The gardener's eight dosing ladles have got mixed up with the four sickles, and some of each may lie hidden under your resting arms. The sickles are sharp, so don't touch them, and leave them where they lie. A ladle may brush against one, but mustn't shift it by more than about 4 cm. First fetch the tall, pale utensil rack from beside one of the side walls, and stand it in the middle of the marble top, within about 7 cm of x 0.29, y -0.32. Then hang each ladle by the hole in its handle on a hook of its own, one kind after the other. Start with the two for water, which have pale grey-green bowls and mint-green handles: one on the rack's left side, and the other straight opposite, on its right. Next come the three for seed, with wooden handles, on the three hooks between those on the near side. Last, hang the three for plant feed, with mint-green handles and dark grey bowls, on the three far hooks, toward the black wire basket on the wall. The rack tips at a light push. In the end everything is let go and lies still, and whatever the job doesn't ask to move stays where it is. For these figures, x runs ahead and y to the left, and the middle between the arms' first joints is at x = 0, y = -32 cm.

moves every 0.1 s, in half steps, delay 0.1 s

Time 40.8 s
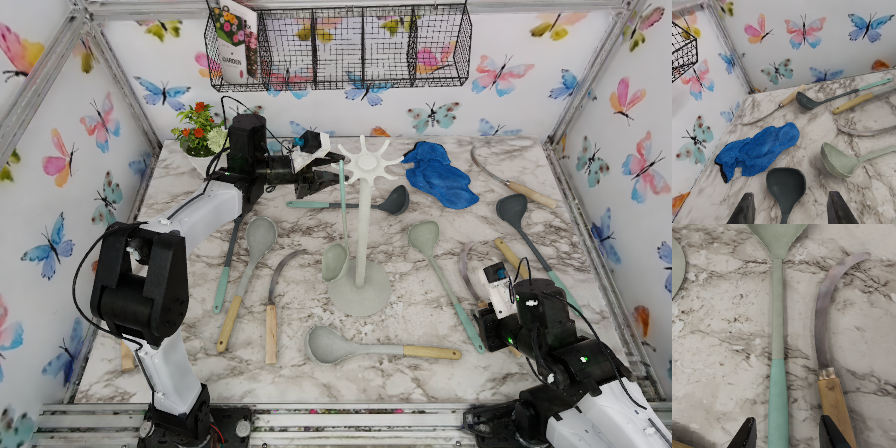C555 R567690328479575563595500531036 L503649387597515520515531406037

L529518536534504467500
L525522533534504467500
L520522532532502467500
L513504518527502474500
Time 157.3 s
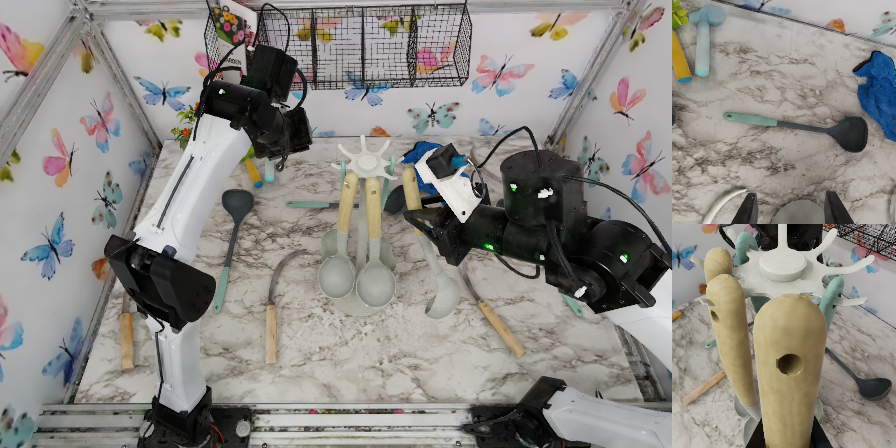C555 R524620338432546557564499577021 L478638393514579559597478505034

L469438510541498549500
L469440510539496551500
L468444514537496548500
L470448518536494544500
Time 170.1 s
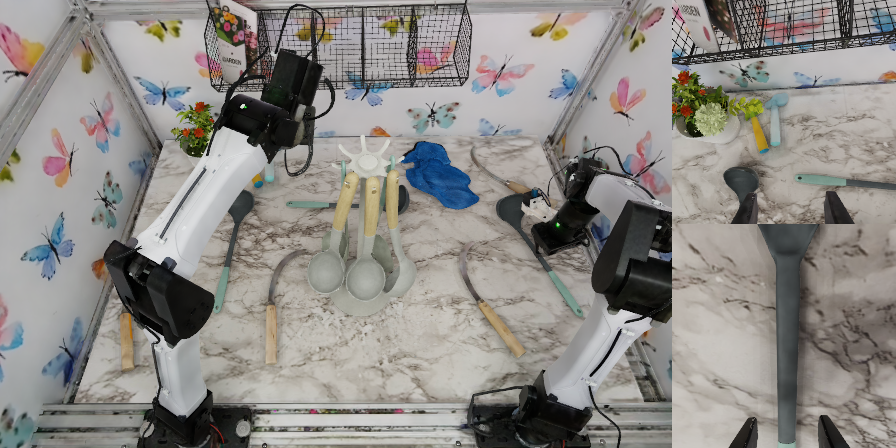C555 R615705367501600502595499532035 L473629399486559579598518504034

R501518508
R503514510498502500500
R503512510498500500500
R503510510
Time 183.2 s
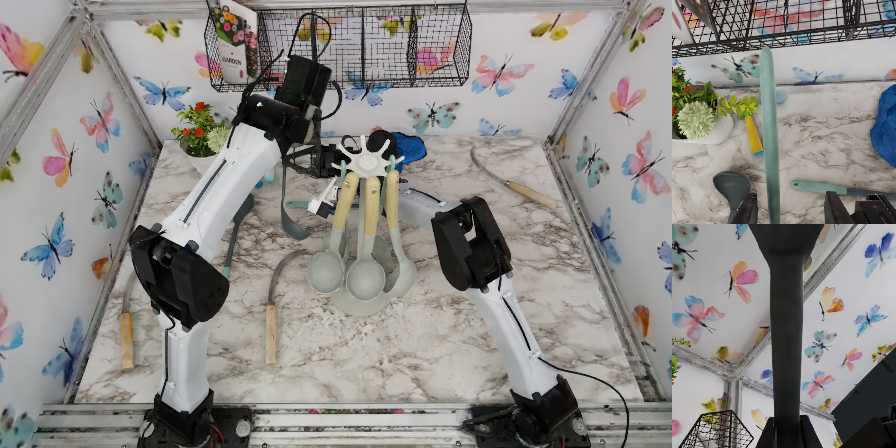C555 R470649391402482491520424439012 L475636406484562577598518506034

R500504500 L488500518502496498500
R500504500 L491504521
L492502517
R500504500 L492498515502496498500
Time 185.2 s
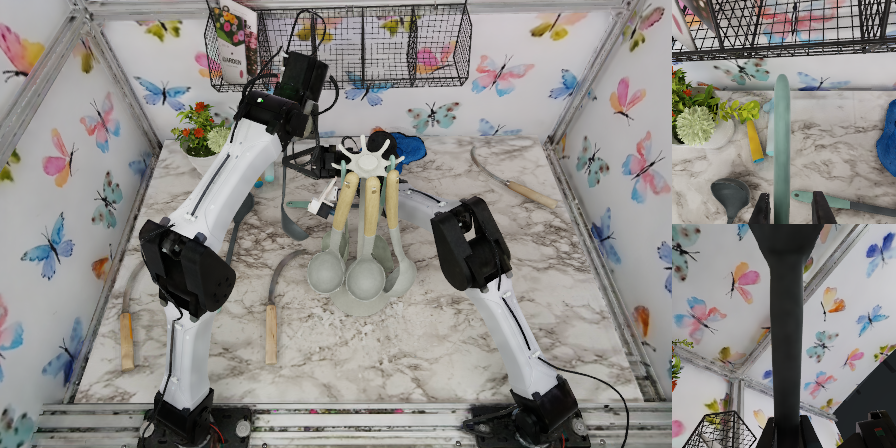C555 R470650392402482491519423439012 L472638411481561577598518510008

L502500500500502500493
L504500499500502500493
R502496500 L504500499500502500493
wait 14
R500498500500500500518
R500496500500500500518
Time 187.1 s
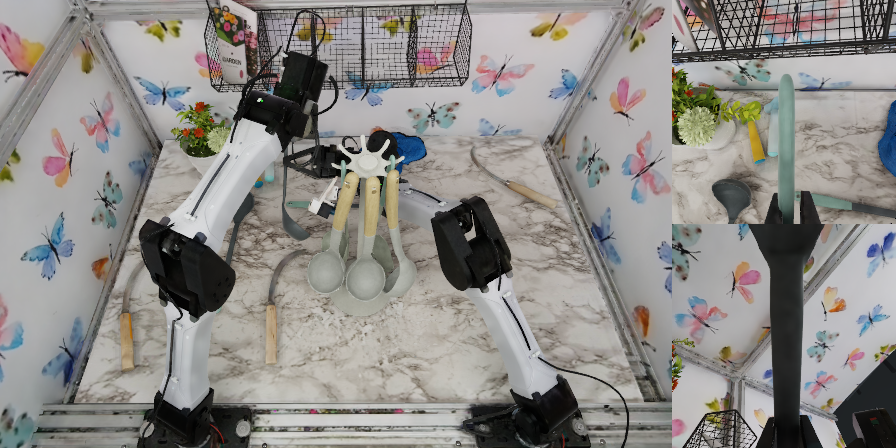C555 R470650392402482492519423439021 L473639411482562577598517509007

R500498500500500500516
L496492499
L496492499
L496492499
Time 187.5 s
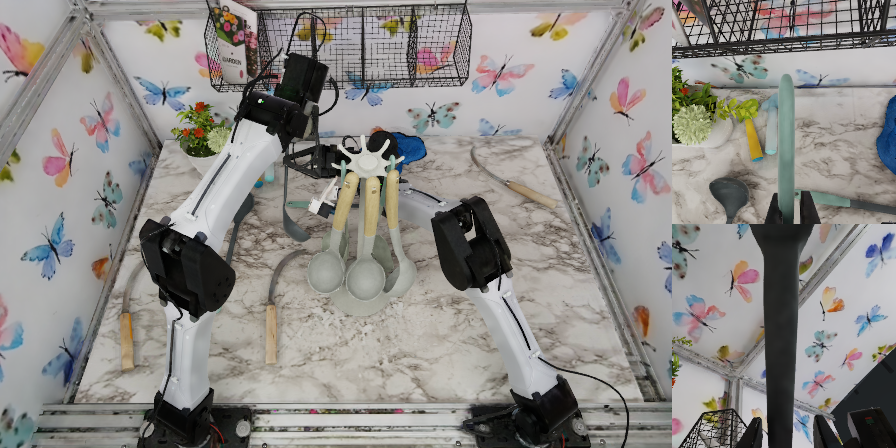C555 R470650392402482491519424439029 L473639411482562576598517509007

L496492499
L496490499
R521500505 L496492499
R542500510496498501500 L496492501
R563488518490498501500 L496492501
R580472525488496504500 L496492499
R573464520489494506500 L498492500
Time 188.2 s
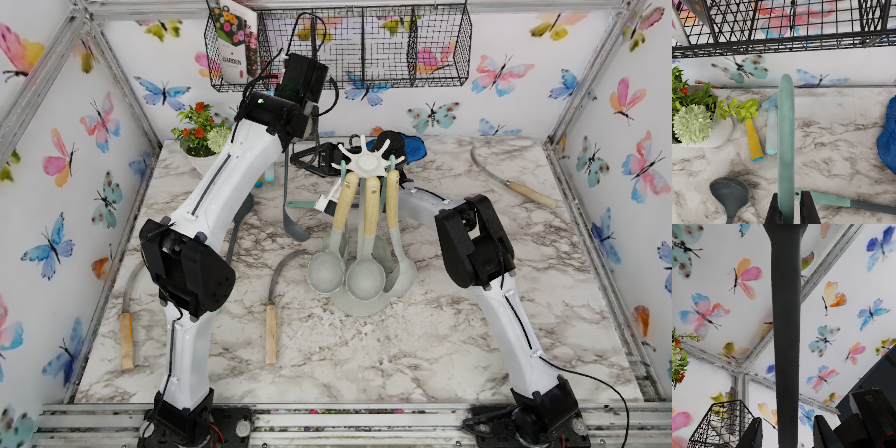C555 R477650396402481494519421442029 L473639411482562576598517509007

R562446514485492506500 L498492500
R552432511483490506500 L498492500
R548422514479490507500 L498494500
R535440507482490504500 L500494500
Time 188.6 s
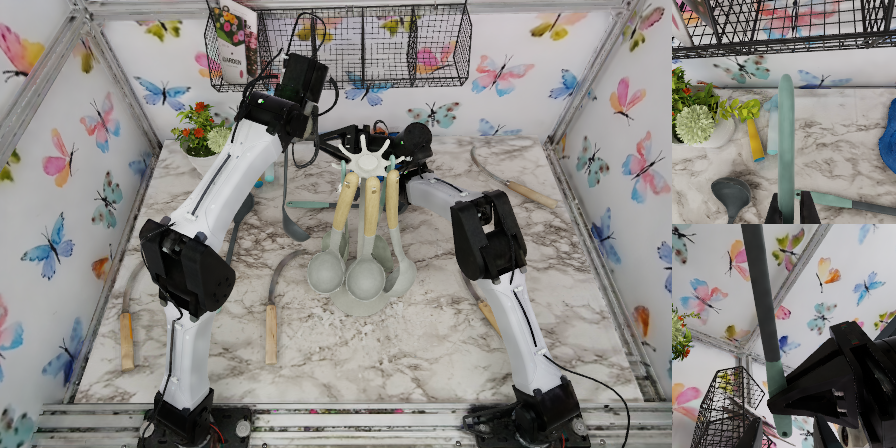C555 R488639401403476494523417449029 L473639411481562576598518510007

R531444508476492505500 L500494500
R530444512470492504500 L500494500
R533430518466492505500 L500494500
R526442515472494504500 L500494500
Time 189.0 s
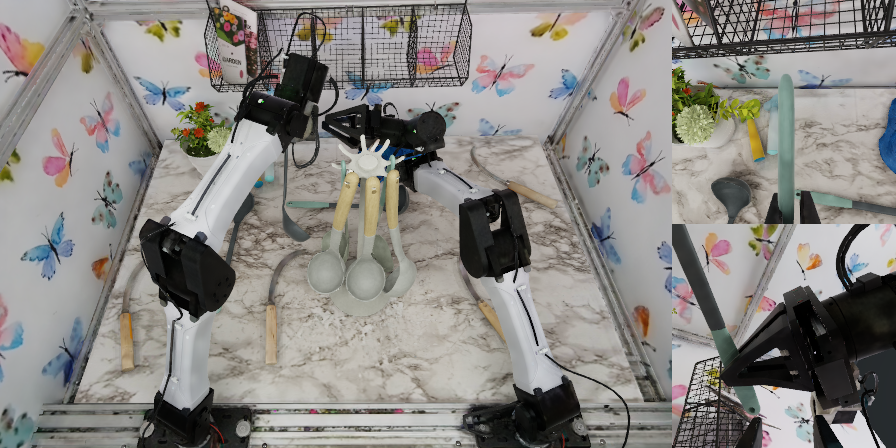C555 R493627402404472494528414458029 L473639411481562576598518510007

R520446513468494504500 L500494498
R512448515462496505500 L500496498
R512428515461496507500
R512436515469498508500
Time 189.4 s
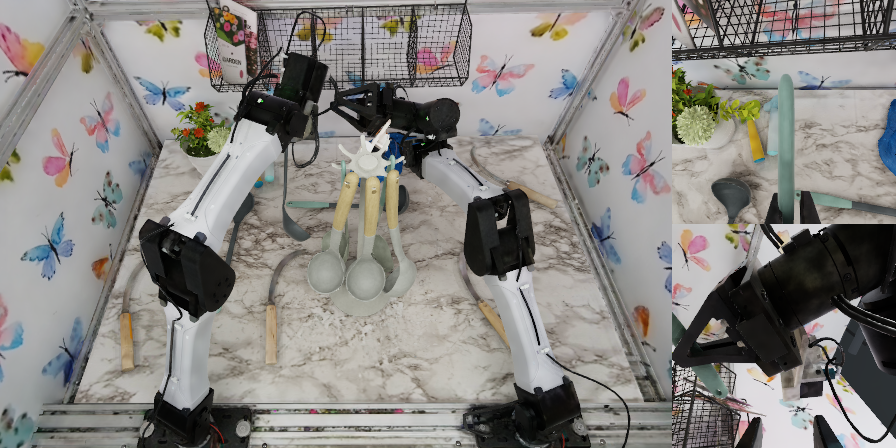C555 R496619404405469495531410470029 L473638411482562577598517510007

R508424511469502510500
R503418508465502511500
R501404508461504513500
R506404501471504512500
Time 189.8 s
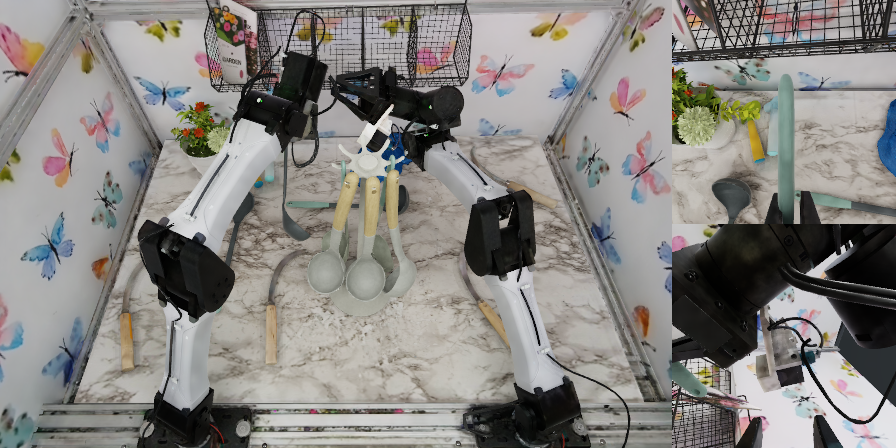C555 R497611406406466501533407484029 L473638411482561577598517510007

R501388490474506514500
R494386485472508514500
R486382484468508514500
R486406486473508512500
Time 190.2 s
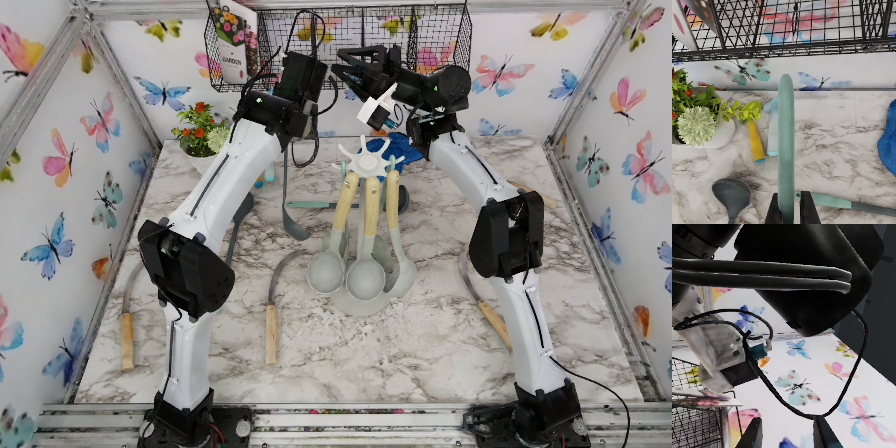C555 R496598405408462507537408492029 L473638411482561577598517510007

R486410486471510512500 L506498501502504498493
R484414488465514511500 L510494501503508495493
R484412488463516511500 L514492500505512495493
R480410474459522510500 L526482498509522493493
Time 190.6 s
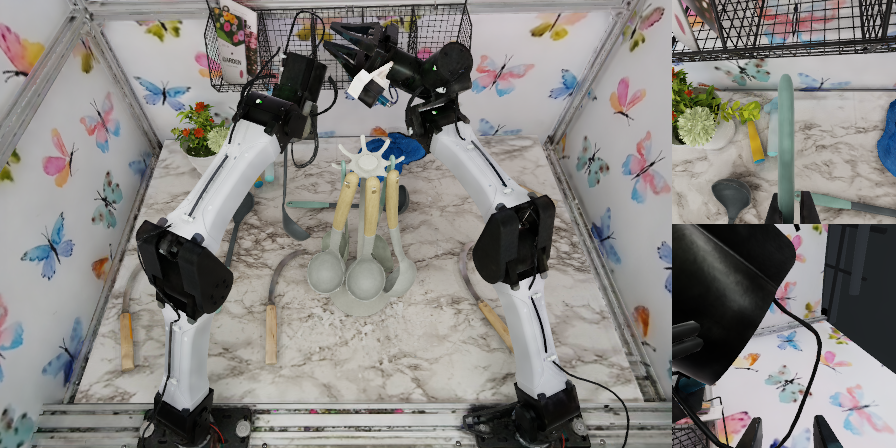C555 R493584402410459517542409504029 L473637410483560578598516508007

R477412467455526508500 L538476499513532488493
R485440478464524505500 L537478503511528490493
R489454475464528505500 L545470504516534488493
R487478482458532502500 L551468505518540485493
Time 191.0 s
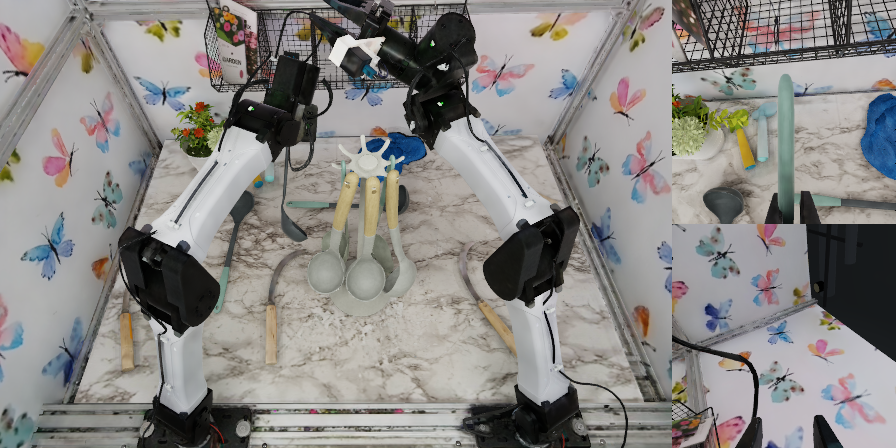C555 R490571394414459529546412513029 L476634409494557582599513499007

R487494478450536505500 L556470498520548483493
R489486461451536511500 L558460498524550483493
R500486454454534518500 L556454498528552480493
R512486456457534526500 L558452496530552480493
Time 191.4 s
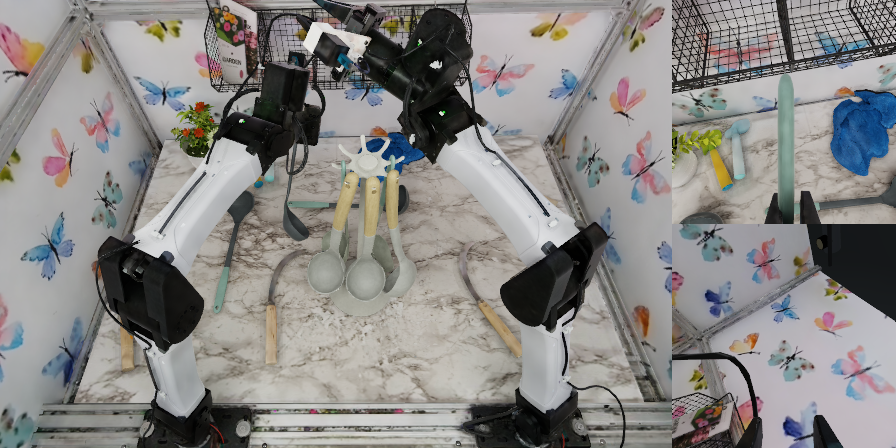C555 R486570386422466552553420528029 L482631406517549586597506477007

R521498459456532530500 L558454494532554480493
R524504456456532532500 L559454490532554482493
R531510445456530534500 L559454486534556481493
R540510436456528534500 L558450482536556481493
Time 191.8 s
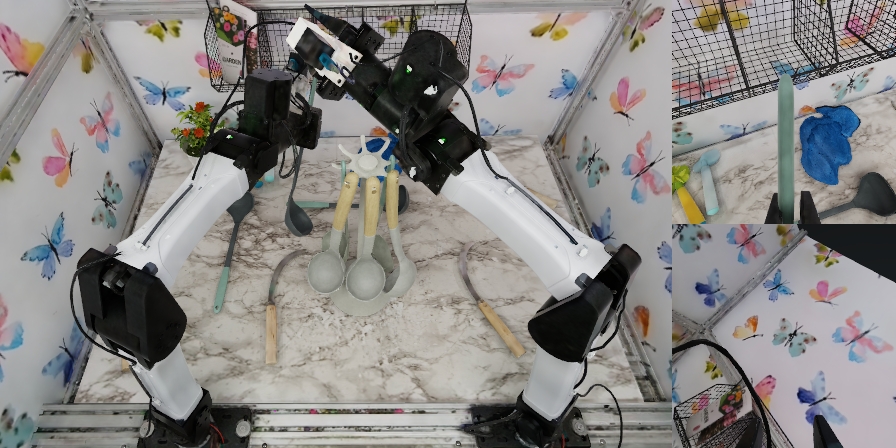C555 R487573377434472569566434536029 L488627403539537584590502457007

R549514431458528532500 L554452481534554481493
R555516430460526530500 L550450479534550483493
R549518445467522523500 L542454482528542486493
R547530447468520520500 L539460479528540486493
